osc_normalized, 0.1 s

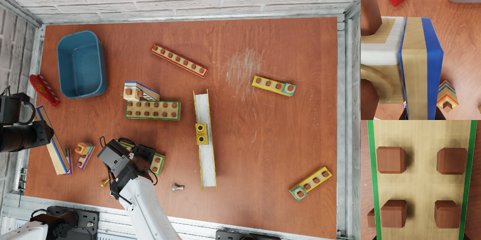R 233 60 20, 6 25 -97, 97 -23 0, 63. L 303 323 161, 10 26 -96, 28 -94 -22, 20. Camera 318 -181 696, 9 17 -98, 7 -98 -17

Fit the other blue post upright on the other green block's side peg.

[0.001, -0.003, 0.000, 0.000, 0.000, 0.000, -1.00, 0.000, 0.000, 0.000, 0.000, 0.000, 0.000, 1.00]
